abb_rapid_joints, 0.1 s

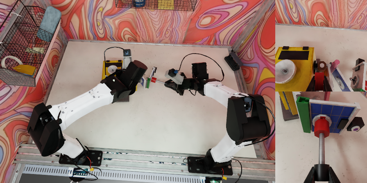R joints 12 101 59 -9 -46 -48, 380 -104 98, 28 78 -55, 96 -28 9, 19. L joints -44 88 71 -24 -42 -31, 377 99 228, 86 10 -49, 12 -99 0, 11. Camera -87 24 853, 48 3 -88, 6 -100 0
T_ROB_R: MoveAbsJ [11.6,101.4,58.6,-8.6,-45.7,-48.2], vmax, fine, tool0;
T_ROB_R: g_MoveTo 19.2;
T_ROB_L: MoveAbsJ [-44.0,87.9,71.0,-24.0,-42.4,-30.8], vmax, fine, tool0;
T_ROB_L: g_MoveTo 11.4;

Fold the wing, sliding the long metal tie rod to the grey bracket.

T_ROB_R: MoveAbsJ [11.2,107.7,67.2,-21.6,-53.2,-56.4], vmax, fine, tool0;
T_ROB_R: g_MoveTo 0.0;
T_ROB_L: MoveAbsJ [-43.6,87.7,70.3,-23.7,-41.4,-29.9], vmax, fine, tool0;
T_ROB_L: g_MoveTo 0.0;
